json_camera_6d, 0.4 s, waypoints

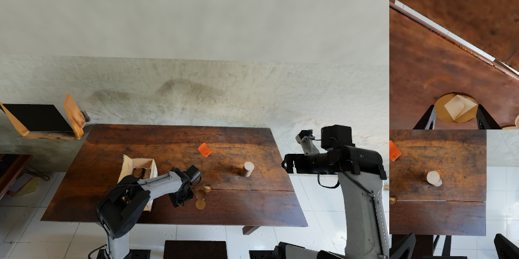R 386 135 634, -3 26 97, 100 2 2, 95. L -64 352 828, -3 66 75, 88 -35 33, 49. Camera 867, 3 -67 -74
{"right": {"position": [0.386, 0.135, 0.634], "rotation": [0.018, -0.966, 0.259, 1.000, 0.024, 0.020], "gripper": 0.095}, "left": {"position": [-0.064, 0.352, 0.828], "rotation": [-0.480, -0.666, 0.571, 0.877, -0.346, 0.335], "gripper": 0.049}}

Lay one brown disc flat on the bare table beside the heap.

{"right": {"position": [0.386, 0.135, 0.634], "rotation": [0.018, -0.966, 0.259, 1.000, 0.024, 0.020], "gripper": 0.095}, "left": {"position": [-0.064, 0.352, 0.829], "rotation": [-0.480, -0.666, 0.570, 0.877, -0.345, 0.335], "gripper": 0.066}}
